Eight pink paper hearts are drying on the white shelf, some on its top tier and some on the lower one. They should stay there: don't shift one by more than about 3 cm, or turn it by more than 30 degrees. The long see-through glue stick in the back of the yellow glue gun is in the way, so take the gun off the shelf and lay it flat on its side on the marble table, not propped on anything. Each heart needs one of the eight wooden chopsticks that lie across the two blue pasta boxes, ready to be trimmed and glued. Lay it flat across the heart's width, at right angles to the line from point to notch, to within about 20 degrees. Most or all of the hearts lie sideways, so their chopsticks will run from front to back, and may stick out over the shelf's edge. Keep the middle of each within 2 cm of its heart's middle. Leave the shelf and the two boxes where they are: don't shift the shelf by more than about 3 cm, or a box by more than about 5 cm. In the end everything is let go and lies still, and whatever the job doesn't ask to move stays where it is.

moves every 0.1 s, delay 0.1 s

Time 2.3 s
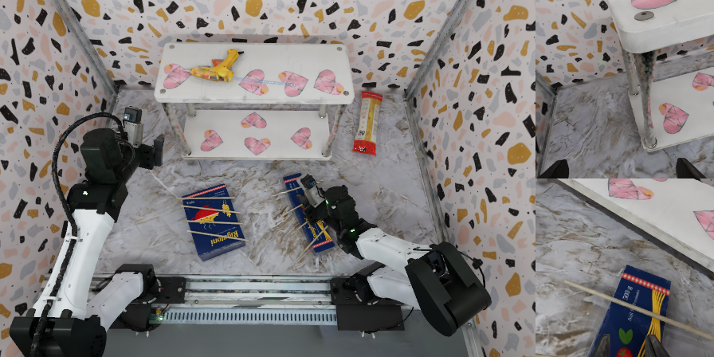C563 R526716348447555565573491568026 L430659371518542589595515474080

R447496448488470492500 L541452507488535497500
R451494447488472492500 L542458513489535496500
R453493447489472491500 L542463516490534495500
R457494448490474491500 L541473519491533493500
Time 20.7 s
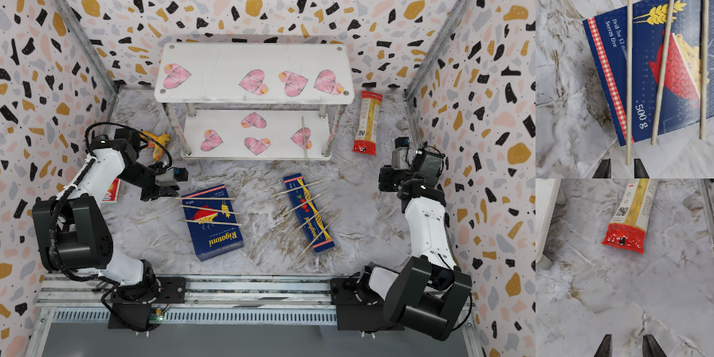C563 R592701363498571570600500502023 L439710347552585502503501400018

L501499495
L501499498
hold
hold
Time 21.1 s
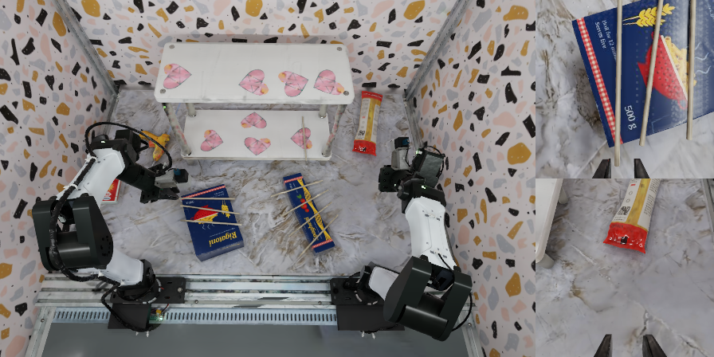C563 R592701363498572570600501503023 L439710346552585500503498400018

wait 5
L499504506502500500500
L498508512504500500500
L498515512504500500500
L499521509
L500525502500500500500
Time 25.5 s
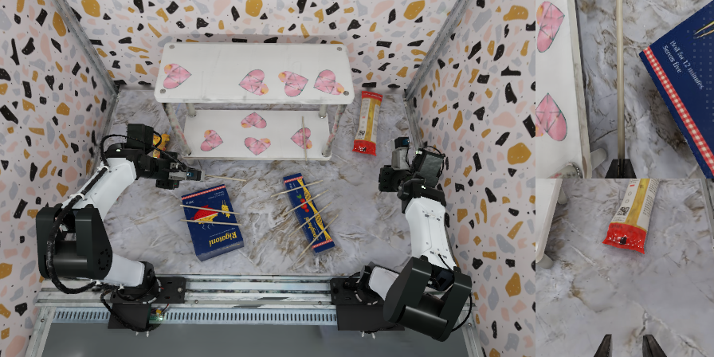C563 R592701363498572570600500502023 L451708365555576534485550414004

L530493544523493501497
L530494544518488499497
L530500542509484497497
L529508541501481495497
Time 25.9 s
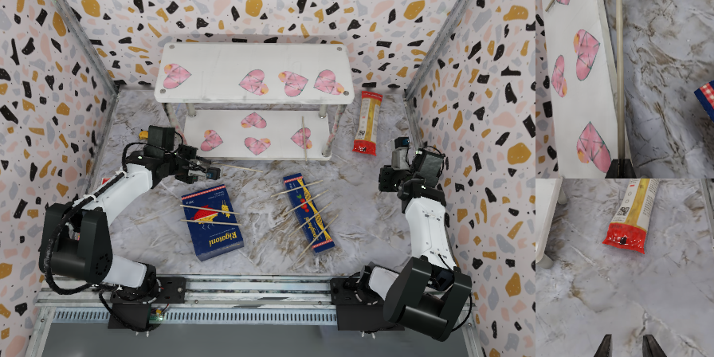C563 R592701363498572570600500502023 L464705373555569548486564424004

L525515540493481495497
L522514541490482494497
L516507543489485495497
L511503541488488496497
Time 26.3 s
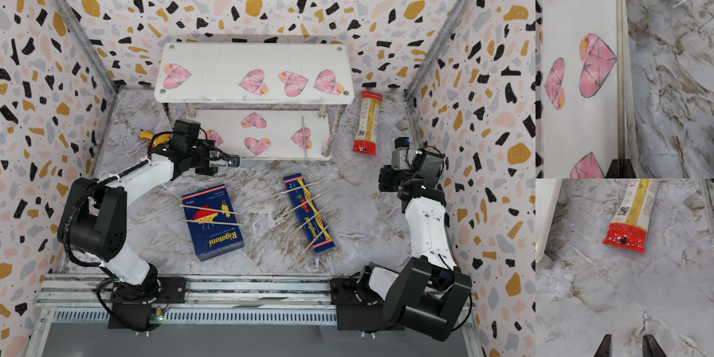C563 R592701363498572570600500502023 L473710383552572546498555417004

L506495541493491497497
L503491540497493497497
L501506525497495498497
L504512518500497499497
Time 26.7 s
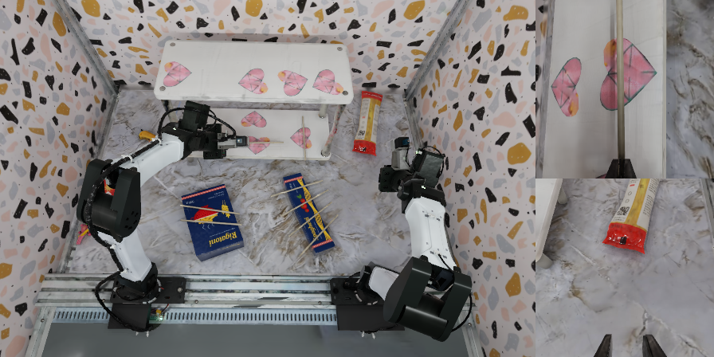C563 R592701363498572570600500502023 L477708392551575543503548412004

L504513512501498499497
L504516510
L502514510502498499497
L501511510502498499497
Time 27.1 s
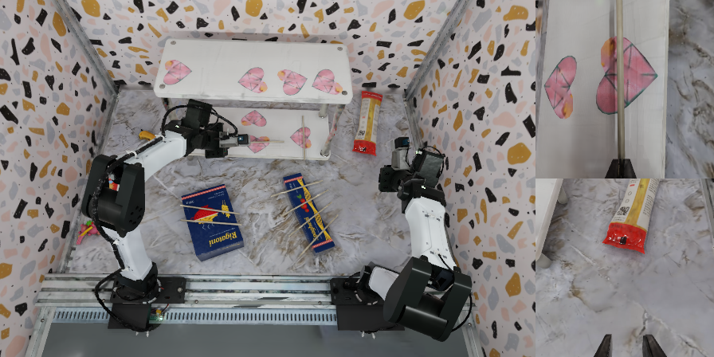C563 R592701363498572570600500502023 L477710393551575542504547412004

L501510509502498499497
L500510508
L500510508
L500510508
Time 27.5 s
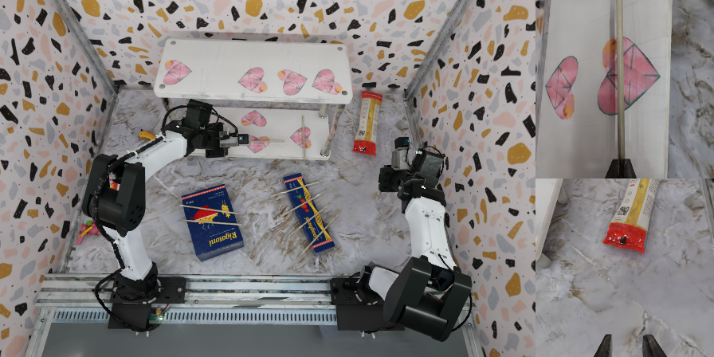C563 R592701363498572570600500502023 L477710394551575543504548412004

L500510506
L499507504
L499503502
L499500502
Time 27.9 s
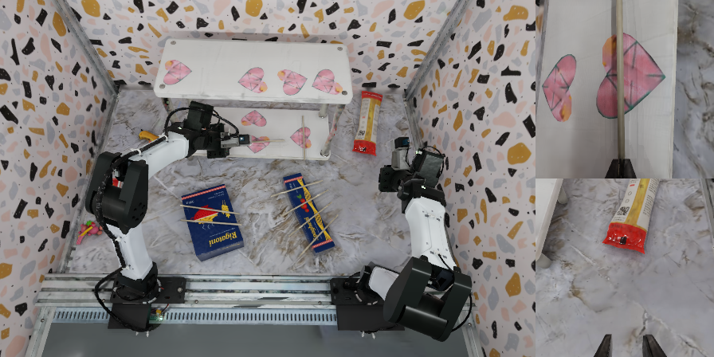C563 R592701363498572570600500502023 L478713395551574544506548413004

hold
L498501500
L498502500
L498501500
L499501499
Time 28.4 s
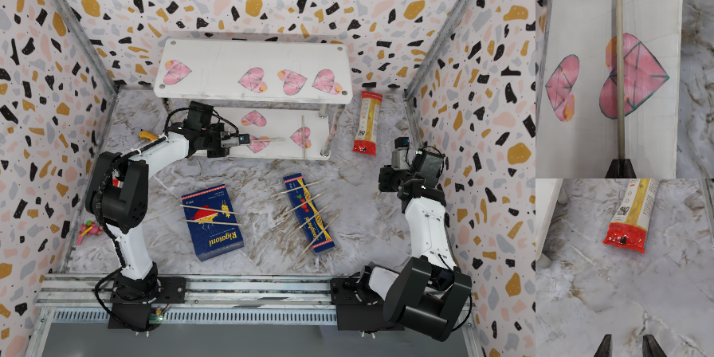C563 R592701363498572570600500502023 L478712395551573545506549413004

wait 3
L499501502
L499502506500502500497
L499504509
L500502512501503500497
L500499512502503499497
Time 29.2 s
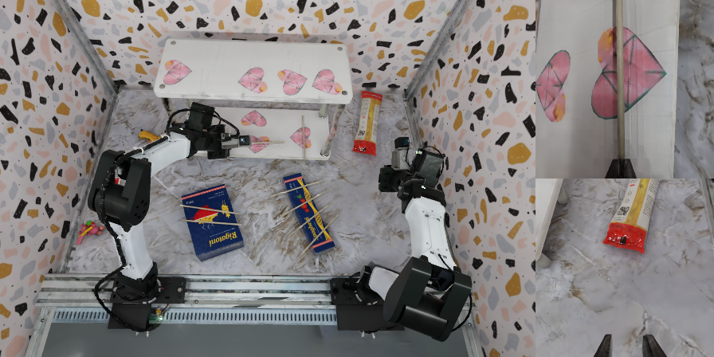C563 R592701363498572570600500502023 L477717396550575543505547412004

L500496510502502499497
L502496506502503498497
L503495505502503498497
L503495504501503498514
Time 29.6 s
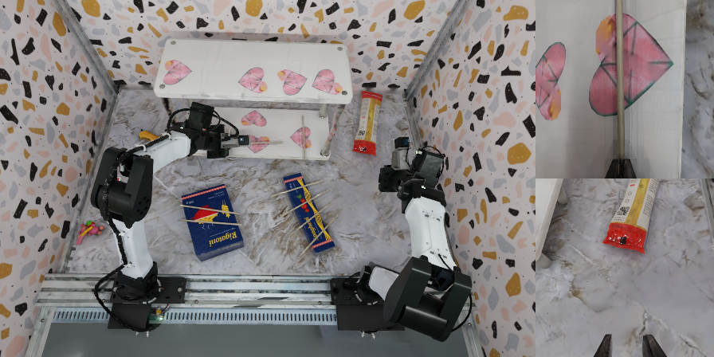C563 R592701363498572570600500502023 L476718397550576543504547412004

L503495503501502499506
L502493501500503499516
L501493498499504499509
L496490496498504499509
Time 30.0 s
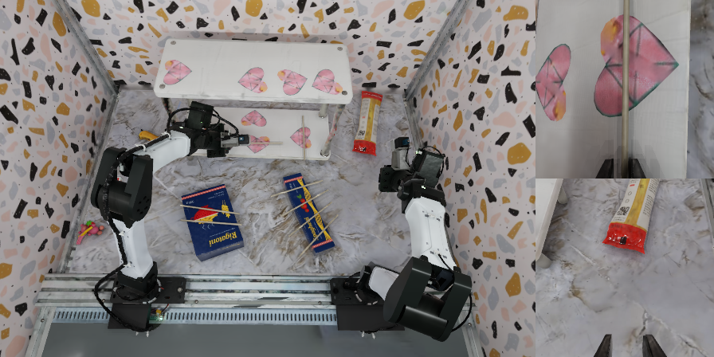C563 R592701363498572570600500502023 L477716398550575544504548413021

L491488492497504500500
L482472506502498498500
L476456520508491496500
L481459511508486493500
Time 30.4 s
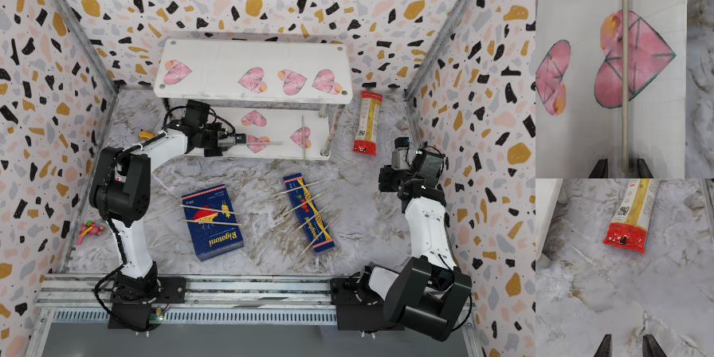C563 R592701363498572570600500502023 L472716398550575542506546411023

L491464498507483490500
L503475477503482488500
L510486464499482487500
L521489458497482486500
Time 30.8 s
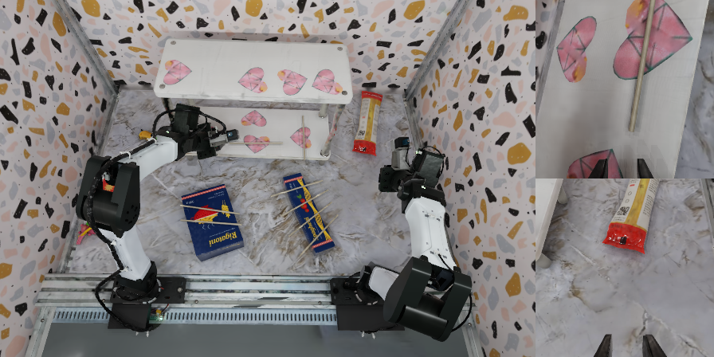C563 R592701363498572570600500502023 L469714392547573550524544413023

L528487457497482485500
L535485457497482485500
L540485456497482485500
L544487456497483485500
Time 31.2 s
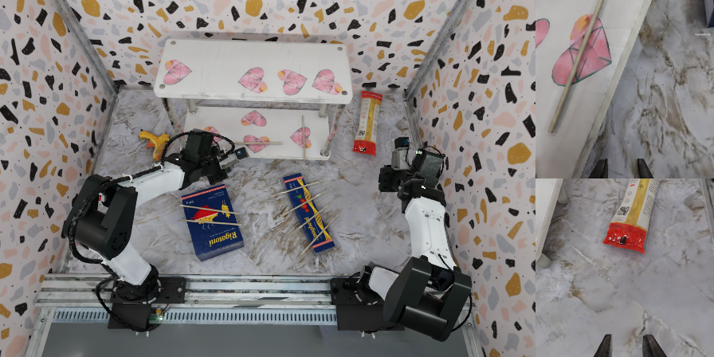C563 R592701363498572570600500502023 L479717372547573549539532414023

L546489455496484485500
L548489456496484484500
L549488456496484484500
L549488457497485483500
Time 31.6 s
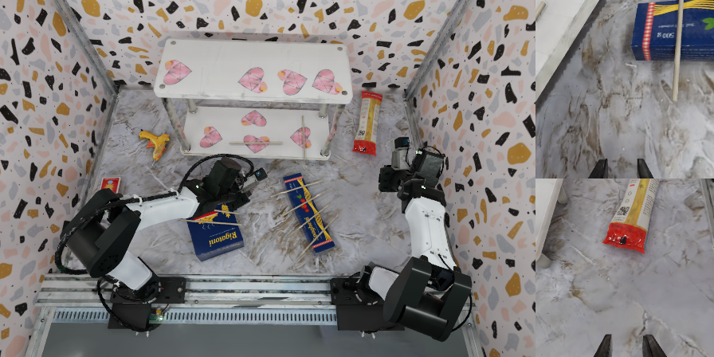C563 R592701363498572570600500502023 L496720352550574546549520415023

L549488458497486483500
L545489461497487484500
L544492463497487485500
L538497467497488487500
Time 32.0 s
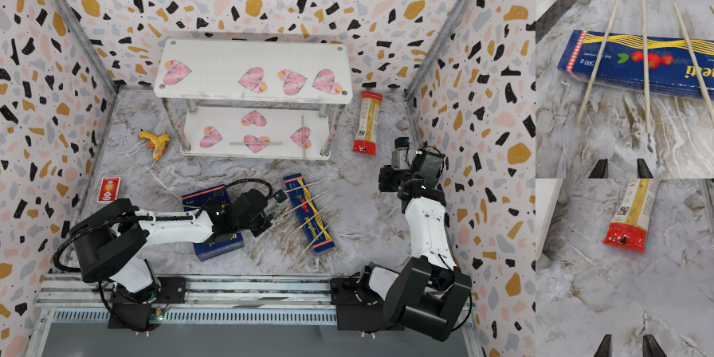C563 R592701363498572570600500502023 L511720334555570545555509417023

L535497471497490488500
L530492481499491489500
L527488488500493490500
L521484498502494491500
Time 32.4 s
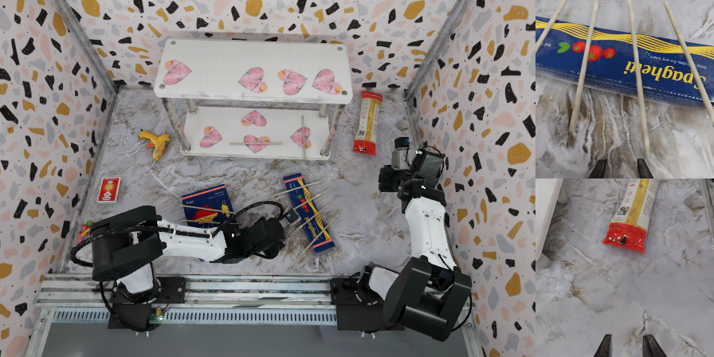C563 R592701363498572570600500502023 L518724323556570544559503419023

L515483504502495492500
L511484507503496494500
L510485507503497495500
L510485506503498495500
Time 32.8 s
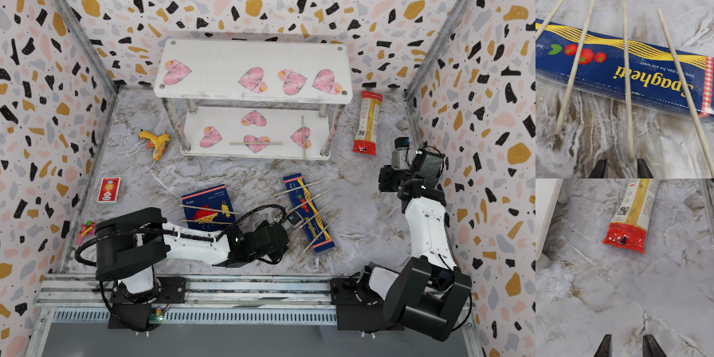C563 R592701363498572570600500502023 L519724322556569545561501421023

L510485506503499495500
L509487504503499496500
L506491503502499497500
L503495501
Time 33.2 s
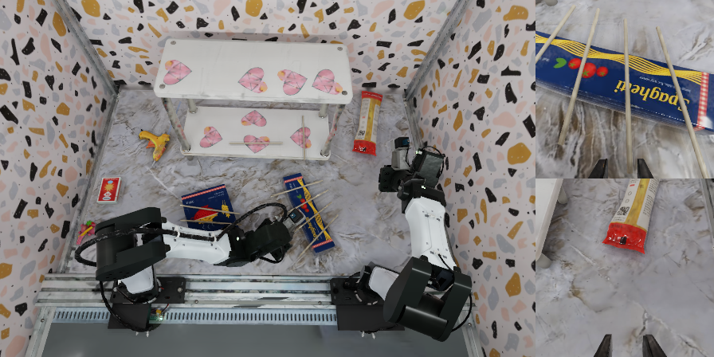C563 R592701363498572570600500502023 L522721324558566547563500422023

hold
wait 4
L503499500500500499500
L506499500501499497500
L508504500
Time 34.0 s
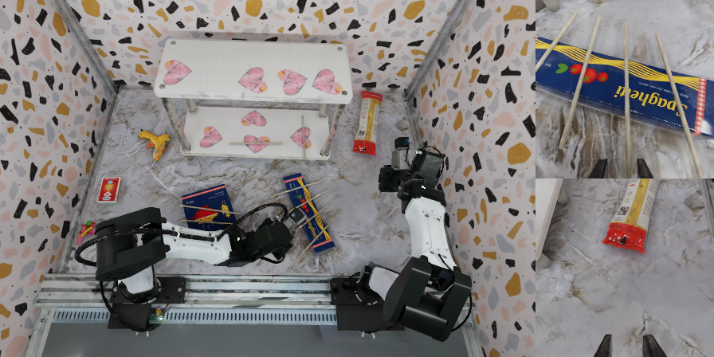C563 R592701363498572570600500502023 L523720324559565548563500422023

L508511501
L505519502500500500500
L503522503500500501500
L500520503499500502500
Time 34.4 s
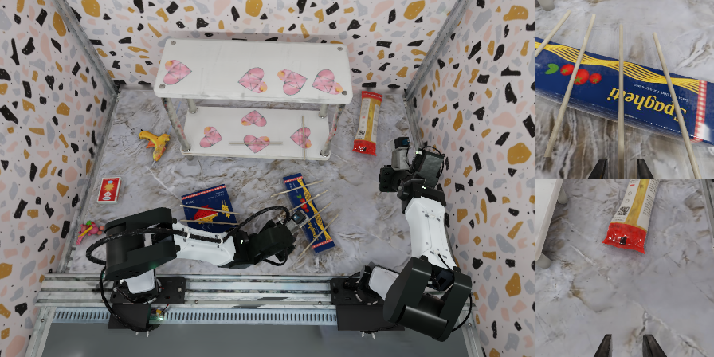C563 R592701363498572570600500502023 L525724324559564548563500422023

L498518502
L497511501499500502489
L497507500500500501489
L497505500499500502482
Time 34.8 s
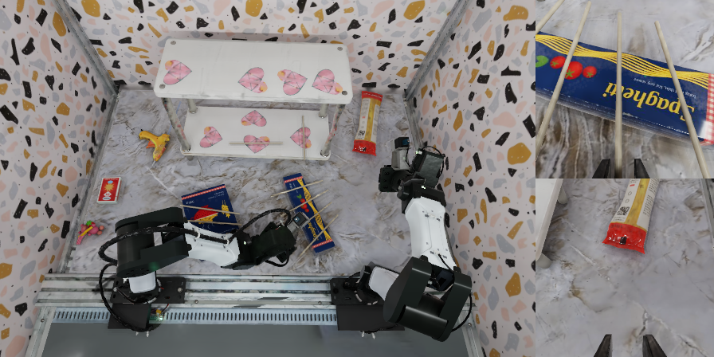C563 R592701363498572570600500502023 L525727324559565548563500422013

L496505501499500502487
L493507501499500503500
L492508500499500505500
L492503499498500505500
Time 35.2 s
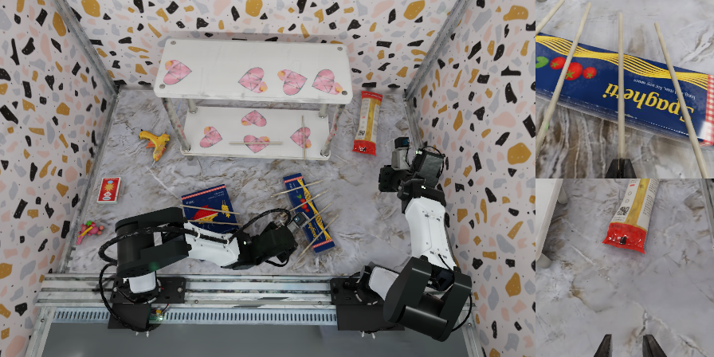C563 R592701363498572570600500502023 L525727324559565548563500422004

L491498499498500506497
L495486500499500503497
L498476501500500500497
L498479501
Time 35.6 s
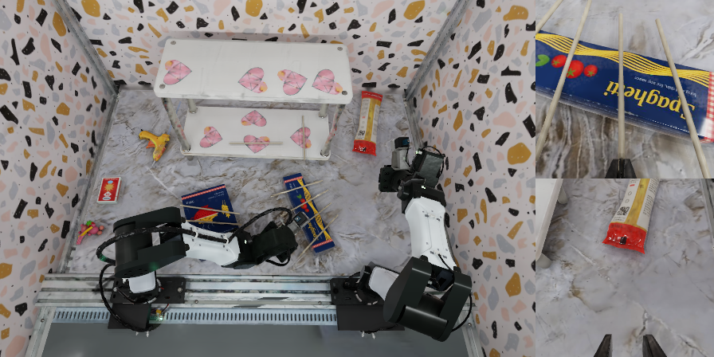C563 R592701363498572570600500502023 L525725324558566548563501422004

L498486502
L496495501
L495499501
L496498501
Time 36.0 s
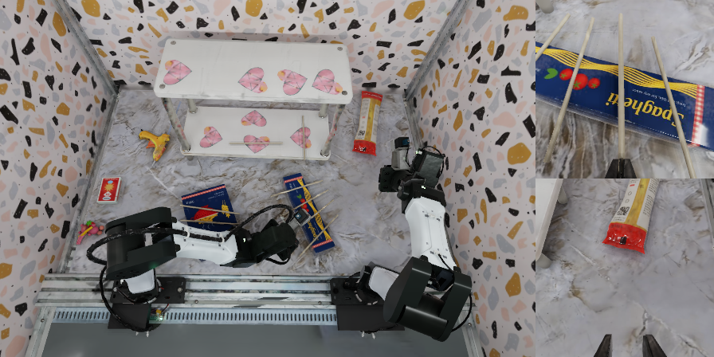C563 R592701363498572570600500502023 L525722324559565548563500422004

L496497501
L497496501
L499496500
L500497500
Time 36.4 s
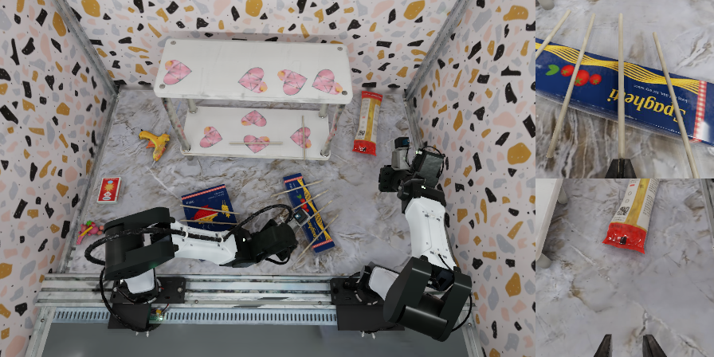C563 R592701363498572570600500502023 L525721324558566548563501422004

hold
hold
hold
hold
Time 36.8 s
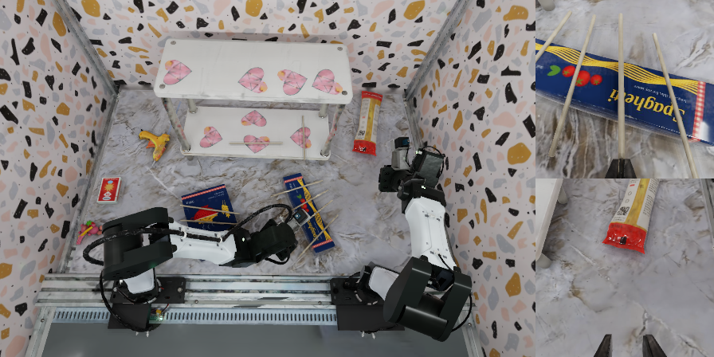C563 R592701363498572570600500502023 L524721324558566548563501423004

R491502500500497501500 L488497499499496504497
R483503500499493501500 L474494499498492508497
R470505500499488501500 L465480498499489509497
R460505501499484501500 L461469499500487508497
R450507499498481501500 L459458499501487507497
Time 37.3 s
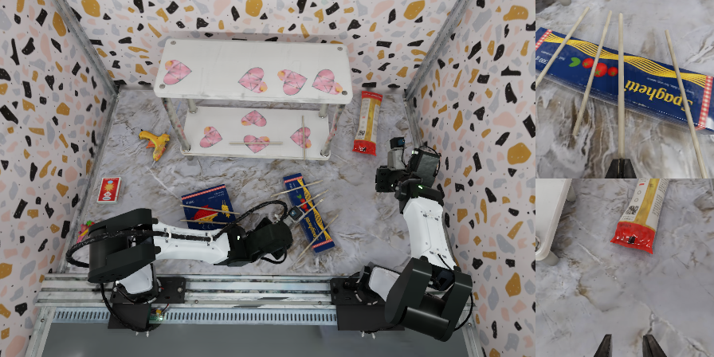C563 R586702363492572569599501510023 L517714324551569551569503427004

R446506498498479502500 L456453498501487507497
R441507496498477502500 L451449500502486507497
R439508494498476502500 L448446501502486507497
R435510491497474502500 L445444503502486506497
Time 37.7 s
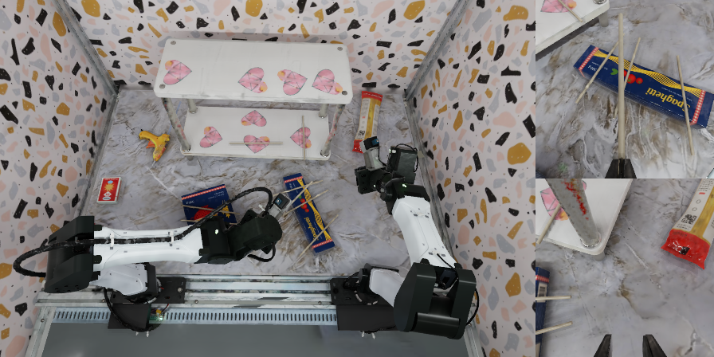C563 R568703363476572565594502533023 L507692324547566558576503436004

R433511490497474502500 L444443506503486506497
R432510488498473502500 L443442510503486505497
R431507487499473502500 L443443514503486505497
R431505485500473502500 L443445521503485505497
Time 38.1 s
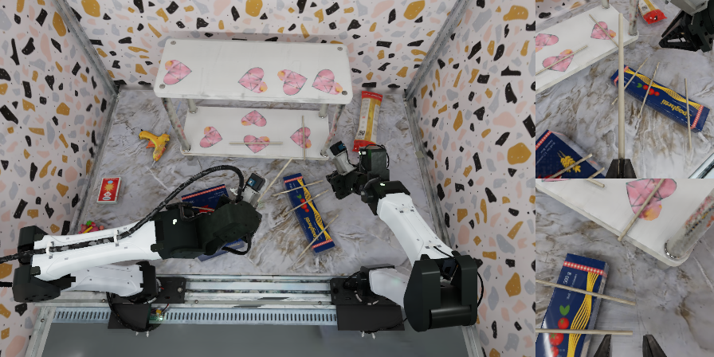C563 R546707359458574553581504558023 L493667326543562566583501445004

R430503485501473502500 L445447525502485504497
R430500484502473503500 L448452530502484504497
R430496485503474504500 L451456535501484505497
R432494484504475504500 L455466543499484506497
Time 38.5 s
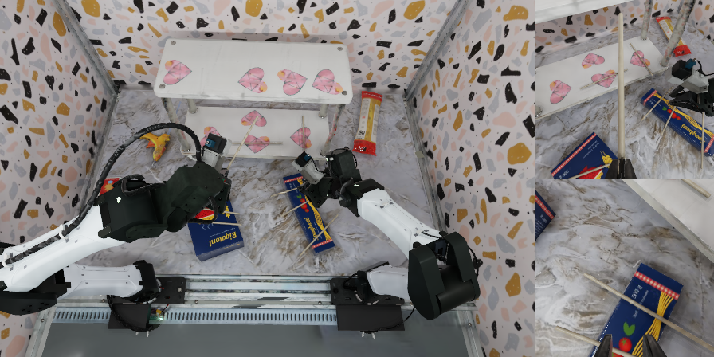C563 R524710352444574537561506579023 L476644337533556576592497462004

R433493482505476504500 L460475550497484506497
R436494480505477504500 L464489558494484507497
R438495479505478504500 L467496562493485506497
R443495480504479504500 L469503564493487505497
